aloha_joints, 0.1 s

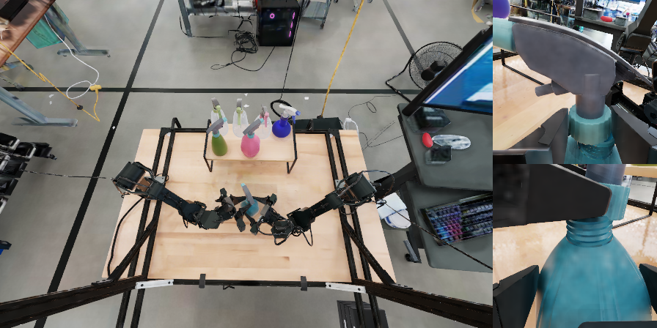R joints 28 119 50 47 57 21, -69 0 97, 52 83 -21, 84 -54 -1, 71. L joints -24 110 46 50 -54 -21, -63 6 149, 49 -86 -15, -84 -51 18, 28. Camera -253 8 928, 42 1 -91, 1 -100 0
[-0.424, 1.916, 0.808, 0.868, -0.935, -0.372, 0.35, 0.486, 2.078, 0.869, 0.813, 0.992, 0.361, 0.89]

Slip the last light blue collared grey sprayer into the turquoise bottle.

[-0.439, 1.924, 0.822, 0.845, -0.947, -0.379, 0.00, 0.486, 2.074, 0.872, 0.806, 0.994, 0.367, 0.41]
